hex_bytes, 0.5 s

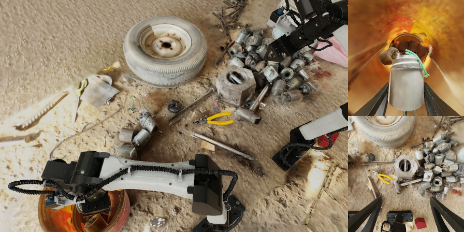R 361 564 620, -27 88 38, 80 -2 60, 94. L -226 696 150, -22 97 -3, -28 -3 96, 62. Camera 895, 0 85 53, 100 0 0

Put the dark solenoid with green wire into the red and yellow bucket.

80080080080080080000071E7A8A3E82279C810A06
